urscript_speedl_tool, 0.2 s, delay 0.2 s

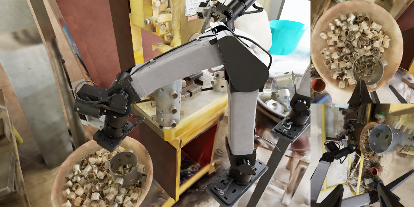R 160 209 652, -76 56 -32, 39 79 47, 55. L -161 454 411, -32 92 23, 46 -6 89, 0. Camera 568, -3 59 80, 100 5 0

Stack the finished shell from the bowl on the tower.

speedl(in_tool([0.001, 0.002, -0.003, -0.02, 0.00, 0.01]), a=5) # right
rq_move(100) # right
speedl(in_tool([-0.101, 0.034, 0.036, -0.21, -0.49, 0.15]), a=5) # left
rq_move(144) # left
